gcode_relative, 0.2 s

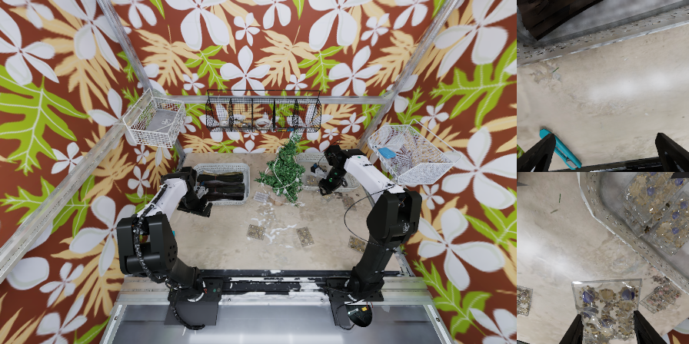R 383 -261 128, 4 -1 -100, 61 -79 3, 47. L 285 338 98, -1 1 -100, -25 -97 0, 90. Camera -47 67 800, 63 0 -78, 0 -100 0

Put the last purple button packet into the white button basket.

T1 G91 G1 X29.5 Y0.6 Z-2.3 A0.0 B-0.1 C-3.1 S35.1
T2 G91 G1 X0.0 Y0.0 Z0.0 A0.0 B0.0 C0.0 S90.5
